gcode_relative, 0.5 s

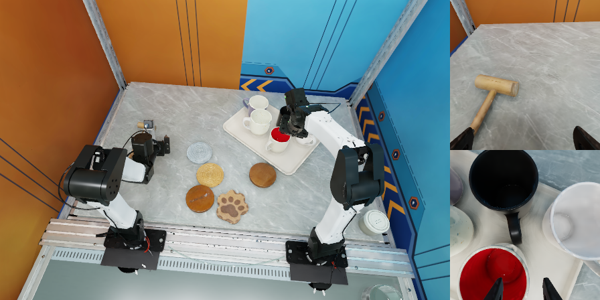R 428 -225 122, 49 -12 -87, -22 -98 1, 36. L 381 321 66, 91 14 -40, 12 -99 -7, 93. Camera -192 10 867, 56 2 -83, 8 -100 3

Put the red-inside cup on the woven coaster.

T1 G91 G1 X-0.5 Y-0.6 Z1.3 A-0.2 B0.1 C0.0 S36.1
